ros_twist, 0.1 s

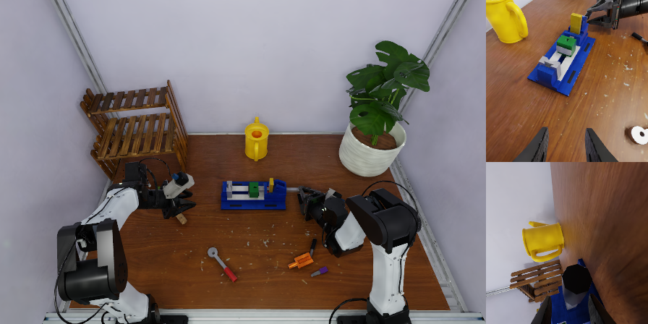R 420 -154 48, 88 40 -24, -25 -1 -97, 36. L 341 222 129, 32 -76 -56, -92 -39 1, 37. Camera -108 43 882, 63 1 -78, 0 -100 -1

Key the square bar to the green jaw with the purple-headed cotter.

right_twist: {linear: {x: -0.005, y: 0.010, z: 0.002}, angular: {x: 0.00, y: 0.01, z: 0.05}}
right_gripper: {position: 0.036}
left_twist: {linear: {x: 0.000, y: 0.000, z: 0.000}, angular: {x: 0.00, y: 0.00, z: 0.00}}
left_gripper: {position: 0.036}
